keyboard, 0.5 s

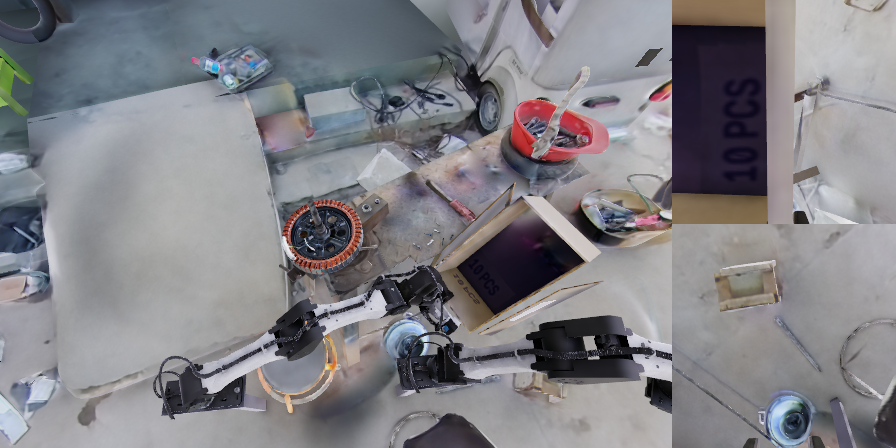R 691 837 59, 26 97 -4, -46 9 -88, 22. L 312 942 319, 82 55 17, -50 82 -27, 6. Camera 1529, -2 86 52, 100 2 0

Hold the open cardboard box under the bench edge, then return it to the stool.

R> x1 L> a4 f63 s1 i1 e1 j4 x6
